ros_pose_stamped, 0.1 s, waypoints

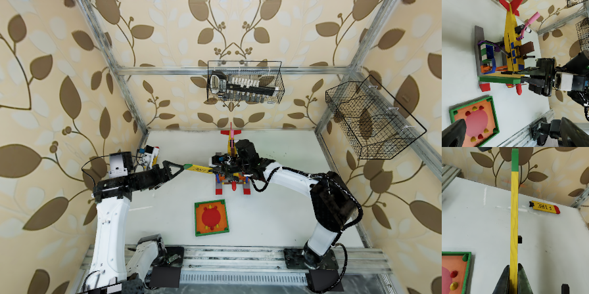R 301 95 207, 9 92 -38, 96 1 27, 6. L 232 223 294, 54 -68 -49, -11 -63 76, 92. Camera -124 31 871, 64 3 -77, 2 -100 -2
right_pose: {position: {x: 0.3006, y: 0.0949, z: 0.2072}, orientation: {x: -0.528, y: -0.642, z: -0.463, w: 0.307}}
right_gripper: {position: 0.0060}
left_pose: {position: {x: 0.2318, y: 0.2227, z: 0.2935}, orientation: {x: 0.859, y: 0.072, z: 0.280, w: 0.422}}
left_gripper: {position: 0.0922}

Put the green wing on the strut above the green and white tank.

right_pose: {position: {x: 0.2828, y: 0.0806, z: 0.2332}, orientation: {x: -0.367, y: -0.784, z: -0.408, w: 0.290}}
right_gripper: {position: 0.0000}
left_pose: {position: {x: 0.2321, y: 0.2067, z: 0.3035}, orientation: {x: 0.867, y: 0.000, z: 0.173, w: 0.466}}
left_gripper: {position: 0.0923}
